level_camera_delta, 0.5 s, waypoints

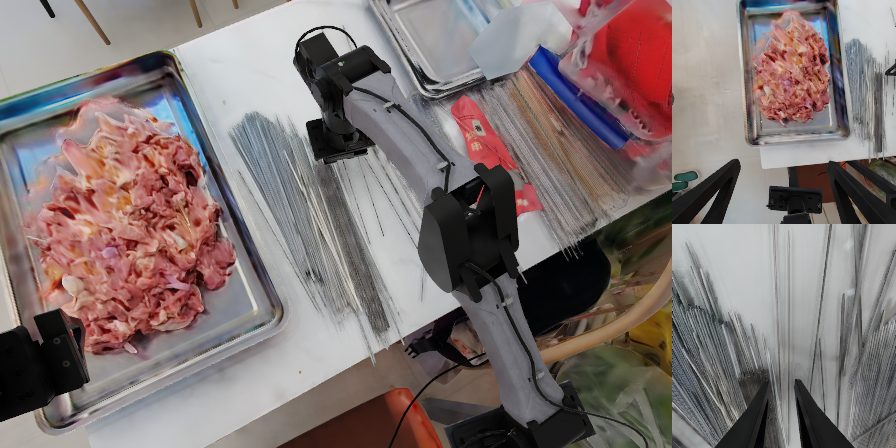R 10 721 380, -3 100 9, 96 1 26, 27. L -291 445 31, -16 89 43, 94 0 34, 92. Camera 751, 1 94 33, 100 -1 0

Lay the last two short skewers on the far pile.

R503496503502500498501 L500500500
